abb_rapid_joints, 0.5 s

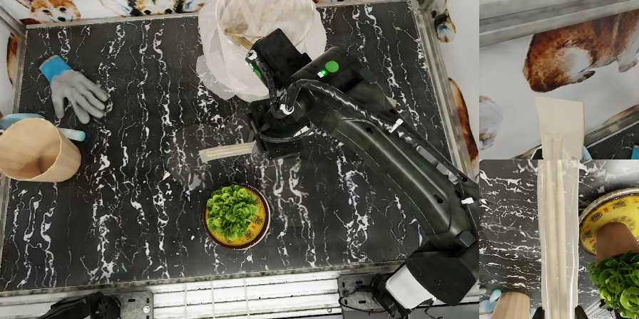R joints 33 109 106 -76 -21 108, 302 -39 188, -8 38 -92, -96 -29 -4, 20. L joints 9 87 89 -39 -51 -30, 367 489 349, 38 84 -39, 91 -42 -1, 20. Camera 136 0 746, 24 -1 -97, -7 -100 -1
T_ROB_R: MoveAbsJ [32.5,109.2,106.0,-76.1,-20.6,108.3], vmax, fine, tool0;
T_ROB_R: g_MoveTo 20.0;
T_ROB_L: MoveAbsJ [8.7,86.7,88.5,-39.2,-50.6,-29.9], vmax, fine, tool0;
T_ROB_L: g_MoveTo 19.7;

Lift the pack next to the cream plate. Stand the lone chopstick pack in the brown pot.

T_ROB_R: MoveAbsJ [34.1,113.5,110.9,-77.3,-21.3,113.9], vmax, fine, tool0;
T_ROB_R: g_MoveTo 0.0;
T_ROB_L: MoveAbsJ [8.8,86.1,88.1,-36.7,-51.9,-29.5], vmax, fine, tool0;
T_ROB_L: g_MoveTo 0.2;
